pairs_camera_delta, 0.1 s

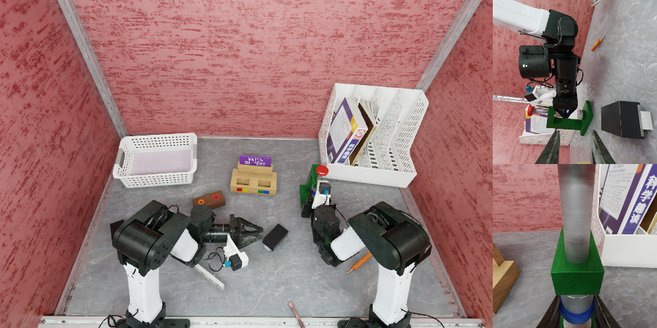R 238 100 967, 6 -65 76, 100 7 -2, 33. L 35 210 842, 99 3 12, -10 79 61, 30. Camera 884, 2 -64 -77

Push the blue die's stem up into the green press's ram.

R: position x=-1 y=-20 z=-21 rotation rx=+6.1 ry=-2.5 rz=+2.3 grip=-33 | L: position x=+0 y=+0 z=+0 rotation rx=+0.1 ry=+0.0 rz=+0.0 grip=+1
